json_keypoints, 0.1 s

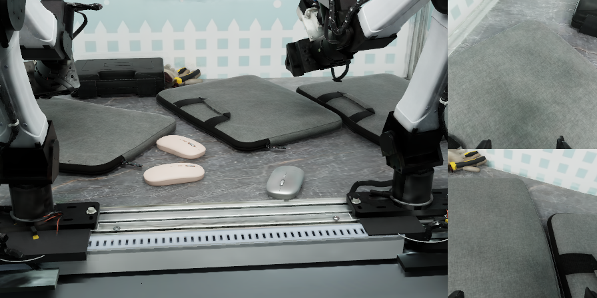R 369 -202 156, 89 18 -43, 26 -96 13, 79. L 332 337 115, 76 30 -58, 37 -93 2, 45. Camera -865 74 502, 91 -7 -40, -8 -100 0
{"right": {"points": [263.0, -223.8, 207.5, 356.5, -154.8, 149.8, 382.0, -249.3, 162.5]}, "left": {"points": [240.7, 301.1, 184.4, 344.1, 306.3, 115.4, 319.7, 366.9, 114.4]}}

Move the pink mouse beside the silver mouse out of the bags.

{"right": {"points": [276.3, -181.4, 231.9, 342.6, -103.2, 152.7, 383.3, -192.1, 159.5]}, "left": {"points": [227.9, 308.7, 198.6, 314.6, 314.6, 109.7, 284.8, 371.9, 107.9]}}
